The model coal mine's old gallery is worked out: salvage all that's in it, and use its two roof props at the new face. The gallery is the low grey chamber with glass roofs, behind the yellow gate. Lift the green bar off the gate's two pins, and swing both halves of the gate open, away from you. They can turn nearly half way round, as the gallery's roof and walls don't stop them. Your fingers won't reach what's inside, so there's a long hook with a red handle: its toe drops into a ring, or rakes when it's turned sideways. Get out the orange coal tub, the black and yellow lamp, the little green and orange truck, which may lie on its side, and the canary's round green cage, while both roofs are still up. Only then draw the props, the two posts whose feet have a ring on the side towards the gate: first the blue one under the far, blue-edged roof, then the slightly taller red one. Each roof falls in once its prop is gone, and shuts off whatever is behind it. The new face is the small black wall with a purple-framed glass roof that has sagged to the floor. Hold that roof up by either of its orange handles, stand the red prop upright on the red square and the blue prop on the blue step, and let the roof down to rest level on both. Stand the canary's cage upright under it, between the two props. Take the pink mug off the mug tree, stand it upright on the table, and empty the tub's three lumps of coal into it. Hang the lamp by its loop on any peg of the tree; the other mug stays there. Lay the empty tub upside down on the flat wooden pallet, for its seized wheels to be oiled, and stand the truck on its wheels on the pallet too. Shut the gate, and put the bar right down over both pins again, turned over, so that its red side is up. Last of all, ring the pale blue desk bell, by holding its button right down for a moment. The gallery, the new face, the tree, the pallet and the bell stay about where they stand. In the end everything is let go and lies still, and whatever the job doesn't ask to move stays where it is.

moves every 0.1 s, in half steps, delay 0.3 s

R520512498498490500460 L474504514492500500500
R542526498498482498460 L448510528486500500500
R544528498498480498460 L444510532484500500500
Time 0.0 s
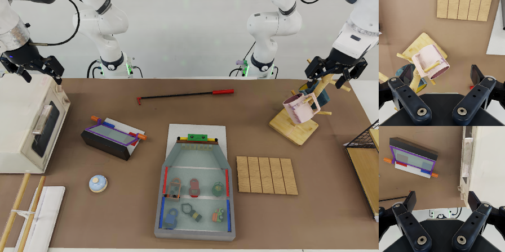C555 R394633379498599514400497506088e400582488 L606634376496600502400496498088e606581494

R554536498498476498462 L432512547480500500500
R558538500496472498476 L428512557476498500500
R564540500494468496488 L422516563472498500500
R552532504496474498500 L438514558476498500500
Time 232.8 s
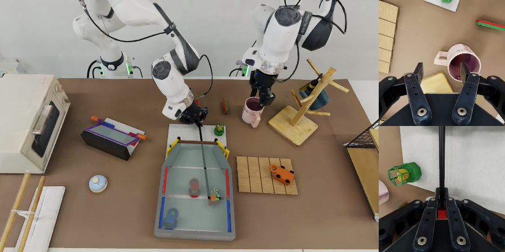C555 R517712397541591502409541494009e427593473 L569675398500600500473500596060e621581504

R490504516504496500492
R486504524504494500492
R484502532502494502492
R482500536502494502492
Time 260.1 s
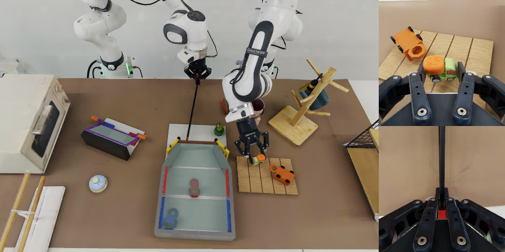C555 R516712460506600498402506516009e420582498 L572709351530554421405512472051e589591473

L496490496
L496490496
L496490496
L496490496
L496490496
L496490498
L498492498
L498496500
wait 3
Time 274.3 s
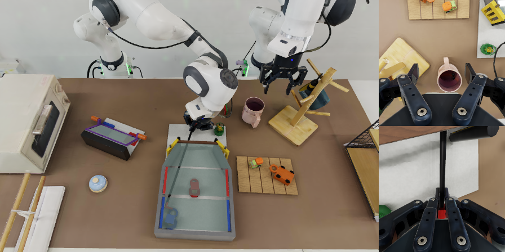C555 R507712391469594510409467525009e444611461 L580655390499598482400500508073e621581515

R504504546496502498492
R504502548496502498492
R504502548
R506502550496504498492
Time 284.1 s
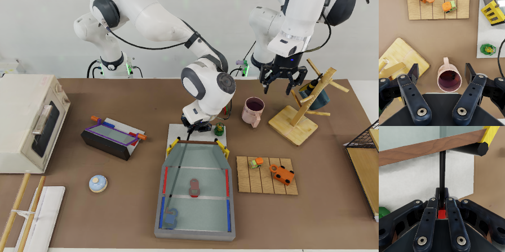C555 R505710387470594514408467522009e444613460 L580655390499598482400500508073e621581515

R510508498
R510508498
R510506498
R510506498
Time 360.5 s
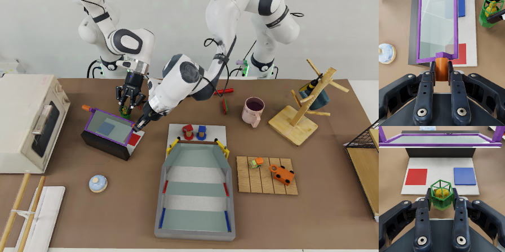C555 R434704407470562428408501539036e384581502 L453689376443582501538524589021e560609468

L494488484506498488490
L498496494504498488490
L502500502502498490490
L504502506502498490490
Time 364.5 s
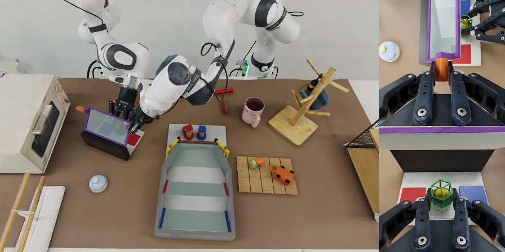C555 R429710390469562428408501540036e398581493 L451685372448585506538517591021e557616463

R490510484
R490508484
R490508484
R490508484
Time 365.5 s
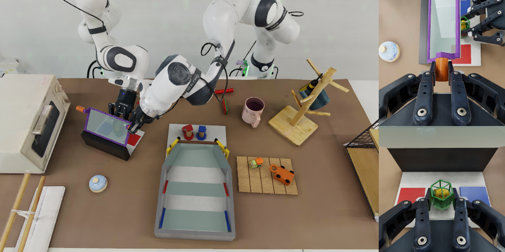C555 R427711388470562428408501539036e400581492 L451685372448585506538517591021e557616463

hold
hold
hold
R502502502500498500525
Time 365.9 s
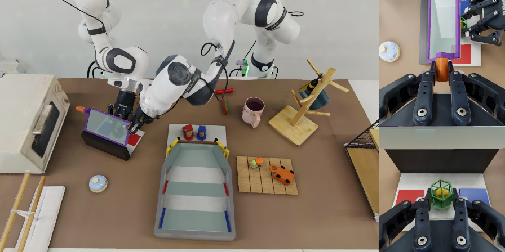C555 R427711388469562428408501539036e401581491 L451685372448585506538517591021e557616463

R500502502500500500525
R500502502500500500525
R500502502500500500520
R500502502500500500508
hold
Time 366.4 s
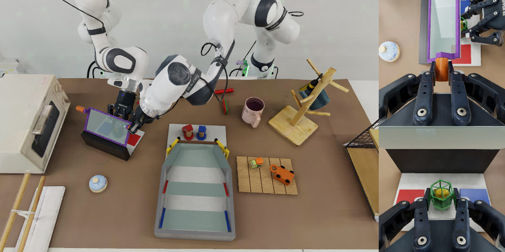C555 R427711388470562427408501539057e401581491 L451685372448585506538517591021e557616463

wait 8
R504490512
R510480524
R520466548
R525452570
R537442586
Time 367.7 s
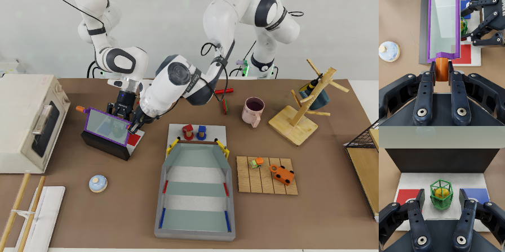C555 R428712388470562427408501539061e401581492 L451685372448585506538517591021e557616463

R547436592
R543442582
R552448560
R560454540
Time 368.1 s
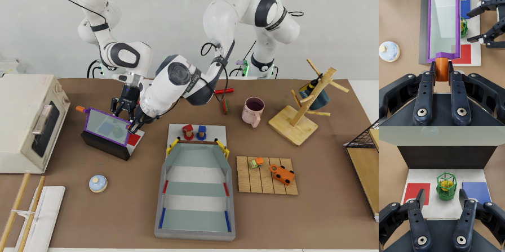C555 R436706396470561426408502539061e395581496 L451685372448585506538517591021e557616463

R570458525
R582458513502494504500
R588460503502488506500
R586466497502486506500
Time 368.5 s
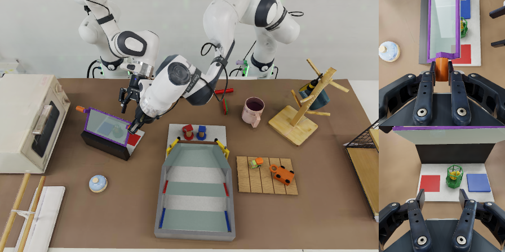C555 R446700401472561426407504538061e391580499 L451685372448585506538517591021e557616463

R582474495502476508500
R582482493502466508500
R558490494504472506500
R548492492502466506500
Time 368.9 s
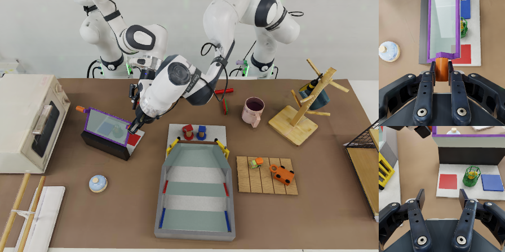C555 R457695401478560423405504530061e393580499 L451685372448585506538517591021e557616463

R542494492500458506500
R540496490500452504500
R534498488500450504500
R518498492500464504500
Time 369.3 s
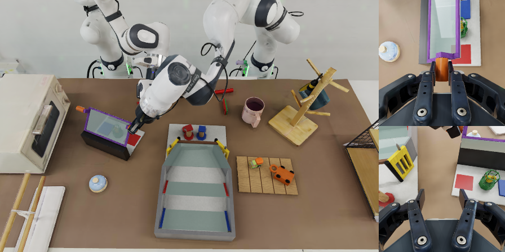C555 R467693400492560421401503513061e394580498 L451685372448585506538517591021e557616463

R516496494500468504500
R520492494498470504500
R524490494498468502500
R516490492500478500500
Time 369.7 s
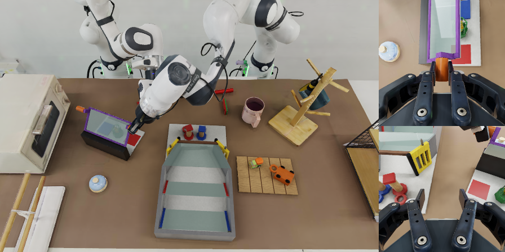C555 R472694399510560420401502489061e393581497 L451685372448585506538517591021e557616463

R514492492500480500500
R516492490500480500500
R520494490498476500500
R520494488498478500500
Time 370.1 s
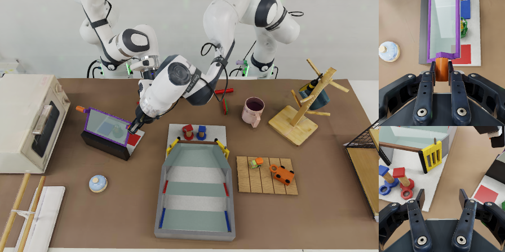C555 R474694399519560422403501477061e392581497 L451685372448585506538517591021e557616463

R516496490500484500500
R516496492500492500500
R516494494
R514494496
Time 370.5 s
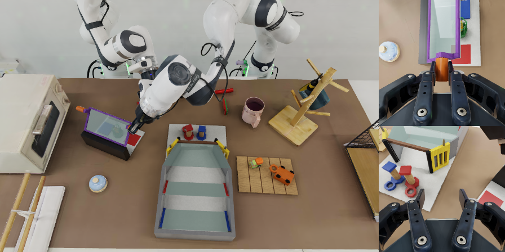C555 R475694398528559424406500466061e392581496 L451685372448585506538517591021e557616463

R514494496
R512494496
R512494496
R512494496
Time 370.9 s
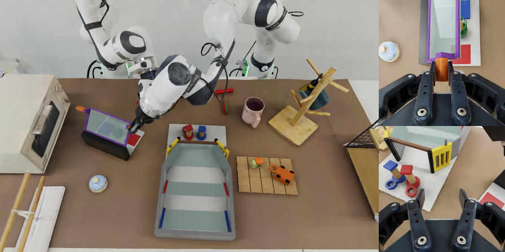C555 R476694398528560425406500465061e393581495 L451685372448585506538517591021e557616463

R512494496
R512494496
R510494496
R506496496
R502498498
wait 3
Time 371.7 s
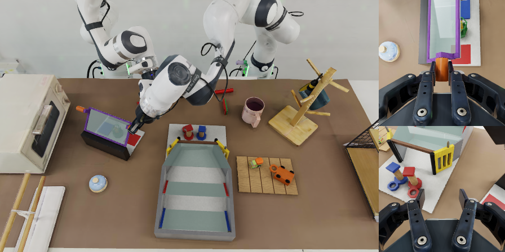C555 R477693397529559425407500464061e393581495 L451685372448585506538517591021e557616463

R518502500500502498485
R538504498500504498485
R564508498500508500486
R580512497500512502500
R590516495498514502500
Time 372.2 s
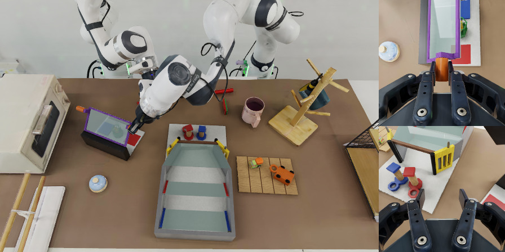C555 R478693398530559425407501464048e395581495 L451685372448585506538517591021e557616463

R594520495498514504500
R592520493498514504500
R590520491498514504500
R562514490498512504500
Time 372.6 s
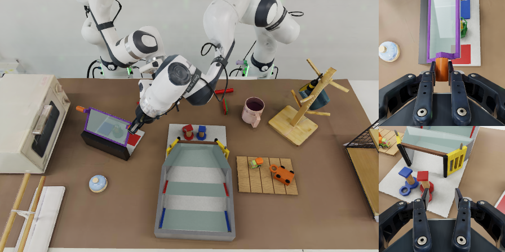C555 R492694398527559424405503469046e406581493 L451685372448585506538517591021e557616463

R534510490498508506500
R510514482498506506500
R498516474498506504500
R496524464500506502500
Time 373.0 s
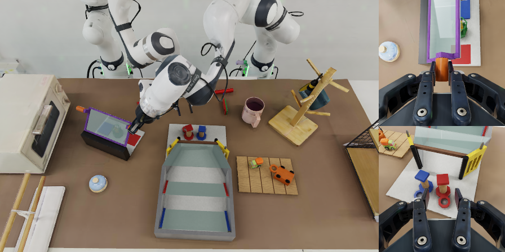C555 R503696398524559423404503472046e416583492 L451685372448585506538517591021e557616463

R498532456
R498530462
R500530462
R502526466
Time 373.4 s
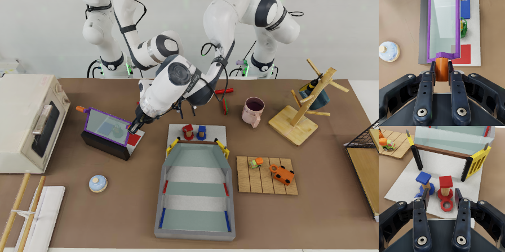C555 R504698395522559422404502474046e422584491 L451685372448585506538517591021e557616463

R502524470
R500518476
R498516478
R498514480
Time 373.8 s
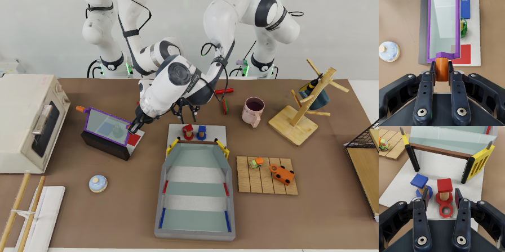C555 R505702390522559422403501474046e428586490 L451685372448585506538517591021e557616463

R498514478
R498516478
R498516480
R496512484
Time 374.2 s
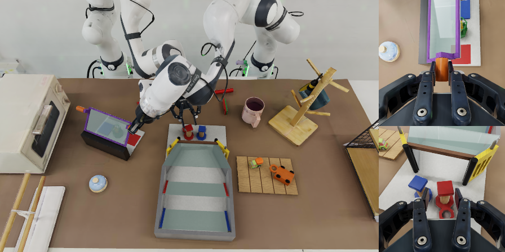C555 R505704388522559422403501474046e431588489 L451685372448585506538517591021e557616463

R496510490
R496506492
R496504494
R494504496
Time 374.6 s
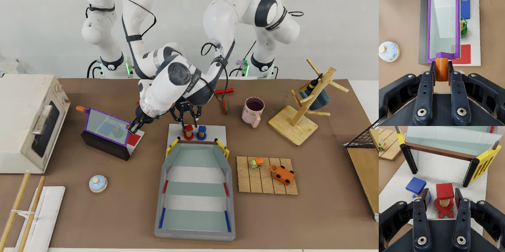C555 R506705386521559422403501474046e433589488 L451685372448585506538517591021e557616463

R494504496
R494504496
R494504496
R494504496
R494504496
R494504496
R494504496
R496504498
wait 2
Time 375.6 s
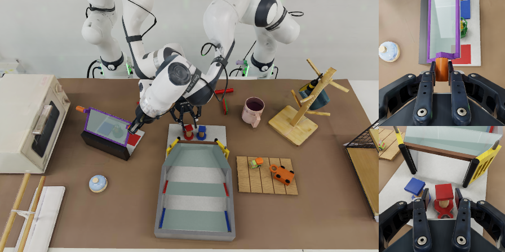C555 R505705385521559422403501475046e433589488 L451685372448585506538517591021e557616463

R504500502
R504500502
hold
hold
hold
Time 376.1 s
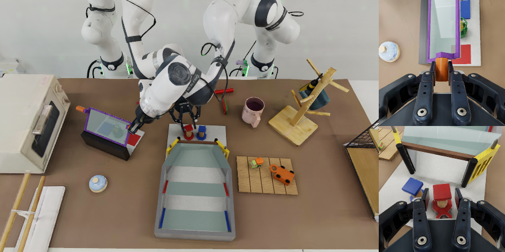C555 R505706385521559422403501475046e433589488 L451685372448585506538517591021e557616463

R502500500500500500460
R500500500500500500460
R500500500500500500460
R500500500500500502468
R500500500500500502471
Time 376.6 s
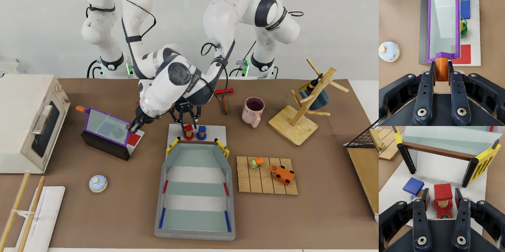C555 R505706385521559422403501475033e433589488 L451685372448585506538517591021e557616463

R500500500500500502471
R500500500500500502471
hold
hold
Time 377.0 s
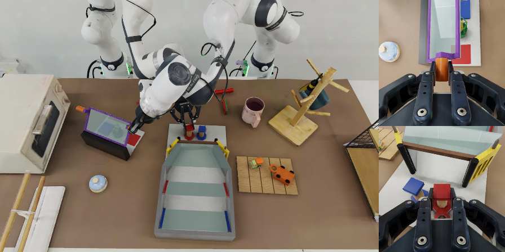C555 R505706385521559422403501474029e433589488 L451685372448585506538517591021e557616463

hold
hold
hold
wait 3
R496484506
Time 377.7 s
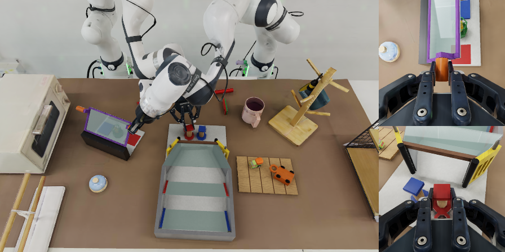C555 R505706385521559422403500474029e433589488 L451685372448585506538517591021e557616463

R492468510
R466458524498508498490
R442450536498516498490
R426450543498518498490
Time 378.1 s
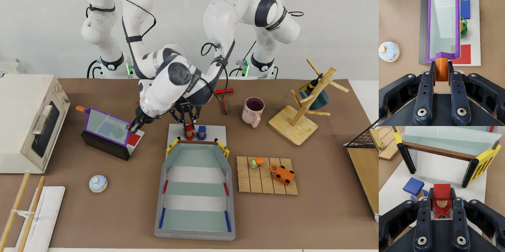C555 R505705385520560422403500475029e432589488 L451685372448585506538517591021e557616463

R408458555500522498490
R394466559500526498490
R386474561500530498490
R412480551500522498490
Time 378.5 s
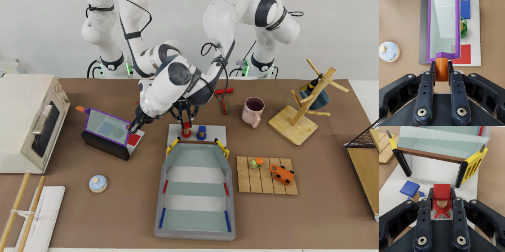C555 R500701387514559421402500482029e426586490 L451685372448585506538517591021e557616463

R412484547500524498490
R408486543500528498490
R400486541500530498490
R394488539500534498490
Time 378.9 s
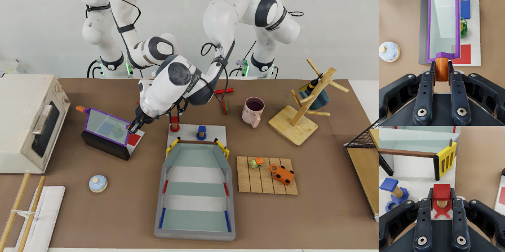C555 R487699392504559420400500496029e416583492 L451685372448585506538517591021e557616463

R392488539498536498490
R402488535498532498490
R402490529498532496490
R400492521498532496490
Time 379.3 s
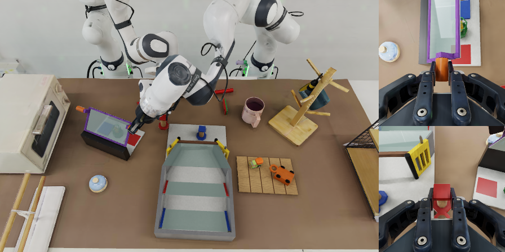C555 R473700395489559420401499513029e409581493 L451685372448585506538517591021e557616463

R410492515498528494490
R412498499498522494490
R416500487498518494490
R420504473498512494490
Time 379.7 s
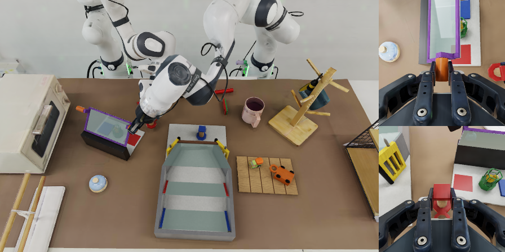C555 R459700396475559423404498529029e404581494 L451685372448585506538517591021e557616463

R430504465496506494490
R448504462496502492490
R462504460496498492490
R474504460496498494490
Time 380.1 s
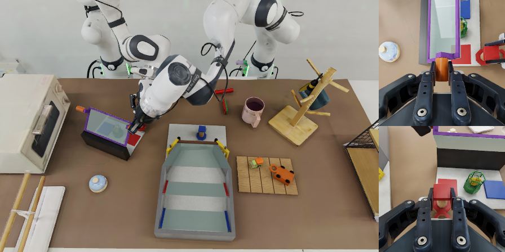C555 R449701392469559425407497536029e402581493 L451685372448585506538517591021e557616463

R482502458494498496490
R490502462494498496490
R494506466494498498490
R496510472494498498490
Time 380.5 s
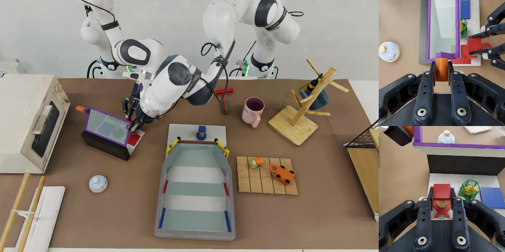C555 R443702386470561426407499537029e402581492 L451685372448585506538517591021e557616463

R496512474494498498490
R498508480494498496490
R500510484494498496490
R500510488494496496490
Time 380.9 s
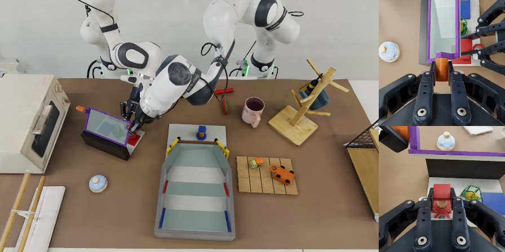C555 R443703384470561426407498537029e405581491 L451685372448585506538517591021e557616463

R500512490494496496490
R500508490494498496490
R500504490494498496490
R498504492494498496490
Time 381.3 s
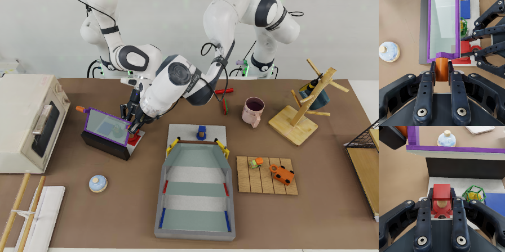C555 R443706383470560426407499536029e408582490 L451685372448585506538517591021e557616463

R498504494496498496490
R498504496
R498504496
R498504496
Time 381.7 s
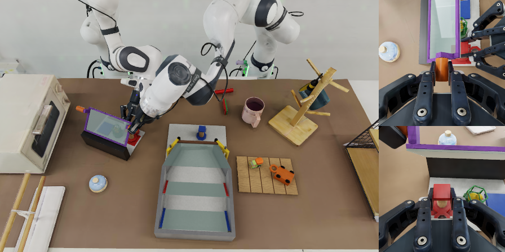C555 R443706382470560426407499537029e408582490 L451685372448585506538517591021e557616463

R498504496
R498504496
R498504496
R498504498
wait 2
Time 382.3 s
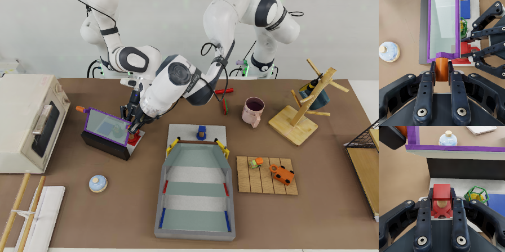C555 R443706382471559425407501536029e408582490 L451685372448585506538517591021e557616463

hold
hold
hold
hold
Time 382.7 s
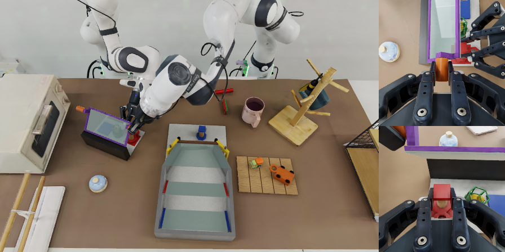C555 R443706381472559424407501536029e408582490 L451685372448585506538517591021e557616463

R500504502500500500522
R500502502500500500522
R500504504500500500522
R500502502500500502516
